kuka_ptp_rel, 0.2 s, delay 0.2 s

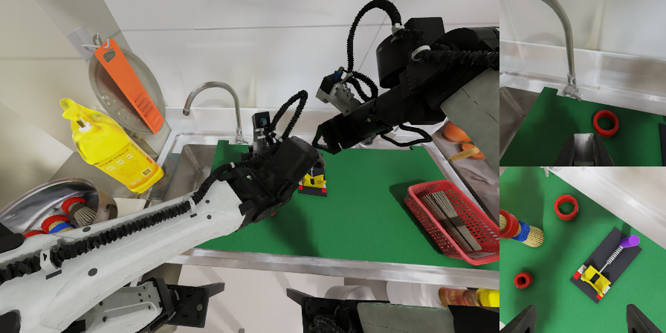R joints 3 94 103 -73 -15 -28, 373 -166 257, 40 29 -87, 57 -82 -1, 73. L joints -50 92 67 -14 -57 -34, 370 7 222, 91 21 -34, 23 -97 1, 15. Camera 78 -2 556, 55 7 -83, 7 -100 -3

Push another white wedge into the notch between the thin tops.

R: GRIP(73.7)
L: PTP_REL {A1 0.00, A2 -0.10, A3 0.09, A4 -0.16, A5 0.00, A6 0.00}
L: GRIP(0.0)
